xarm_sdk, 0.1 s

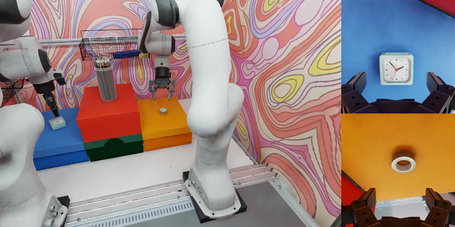R 420 -214 199, -58 16 -80, -28 -96 1, 70. L 414 299 196, 1 -2 -100, -91 -41 0, 85. Camera -460 -37 644, 83 -21 -52, -25 -97 0
right.set_servo_cartesian([419.6, -213.6, 198.6, 179.3, 37.2, -16.8])
right.set_gripper_position(702)
left.set_servo_cartesian([414.1, 299.1, 196.3, -179.8, -1.5, -65.7])
left.set_gripper_position(848)

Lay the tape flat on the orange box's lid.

finish()
